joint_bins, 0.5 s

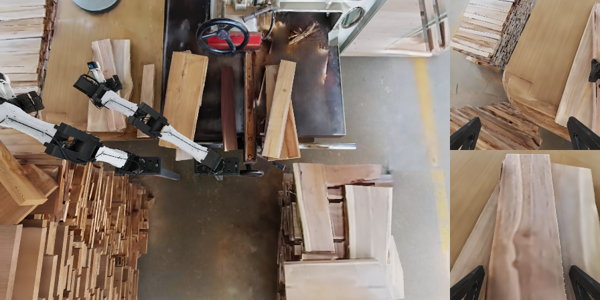R joints 60 161 143 -31 33 32, 408 351 39, 74 22 -63, 27 -96 -1, 95. L joints 67 93 95 -61 18 41, 203 526 260, 47 33 -82, 39 -91 -15, 95. Camera -112 -217 1087, 17 0 -98, 1 -100 0

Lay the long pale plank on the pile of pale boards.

128 128 127 128 128 128 255 128 128 128 128 128 128 255
